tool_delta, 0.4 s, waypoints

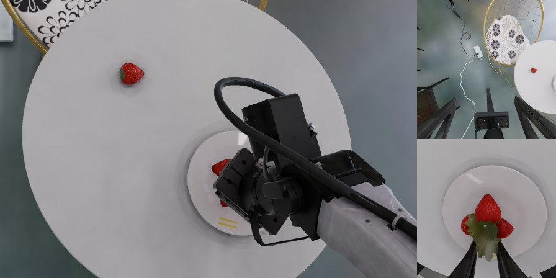R 221 668 160, -4 98 18, 82 14 -55, 27. L -261 379 369, 15 87 47, 95 0 -30, 92. Camera 700, 25 91 32, 96 -26 0

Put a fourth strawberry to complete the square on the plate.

R502499502500500498499 L500500500500500500500
